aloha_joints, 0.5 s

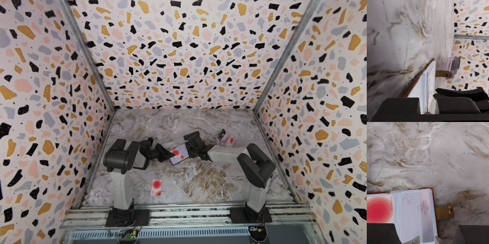R joints 42 108 62 -1 11 14, 346 -22 25, 62 30 -73, 41 -91 -2, 23. L joints -10 116 35 50 47 -68, 328 89 31, 44 -83 -35, 19 -29 94, 1. Camera -133 61 883, 66 -4 -75, -3 -100 3
[-0.176, 2.025, 0.610, 0.878, 0.828, -1.190, 0.01, 0.739, 1.893, 1.077, -0.020, 0.194, 0.243, 0.31]

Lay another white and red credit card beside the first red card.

[-0.160, 1.787, 0.678, 0.378, 0.765, -1.032, 0.00, 0.726, 1.906, 1.073, -0.043, 0.191, 0.228, 0.32]
